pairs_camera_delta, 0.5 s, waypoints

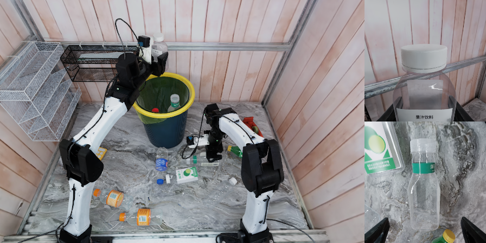R 124 135 897, -12 64 76, -1 -76 65, 90. L -91 -270 783, 46 -75 47, 88 37 -28, 57. Camera 874, 1 -64 -77

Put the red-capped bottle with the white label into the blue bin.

R: position x=-9 y=+3 z=+27 rotation rx=+3.7 ry=-1.5 rz=+0.2 grip=+1 | L: position x=+1 y=+4 z=+7 rotation rx=+0.5 ry=+0.2 rz=-0.2 grip=-26
